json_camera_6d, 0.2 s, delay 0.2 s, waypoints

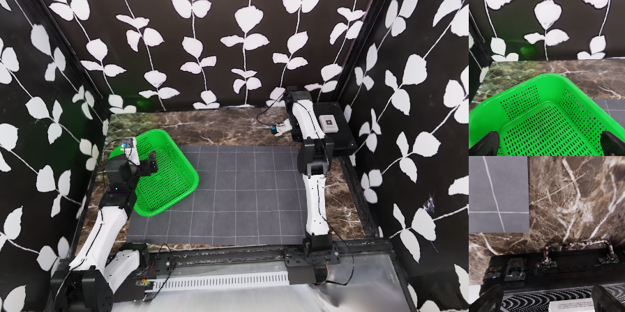R 293 -106 1124, 34 40 85, -8 -89 45, 81. L -342 -6 907, -5 -59 81, 100 -4 3, 93. Camera 979, 0 -54 -84
{"right": {"position": [0.293, -0.106, 1.124], "rotation": [-0.938, 0.221, 0.268, -0.080, -0.888, 0.453], "gripper": 0.081}, "left": {"position": [-0.342, -0.006, 0.907], "rotation": [-0.017, -0.807, -0.590, 0.999, -0.043, 0.031], "gripper": 0.093}}

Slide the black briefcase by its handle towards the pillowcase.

{"right": {"position": [0.295, -0.105, 1.130], "rotation": [-0.937, 0.226, 0.266, -0.083, -0.885, 0.458], "gripper": 0.042}, "left": {"position": [-0.342, -0.006, 0.907], "rotation": [-0.016, -0.807, -0.590, 0.999, -0.043, 0.031], "gripper": 0.093}}
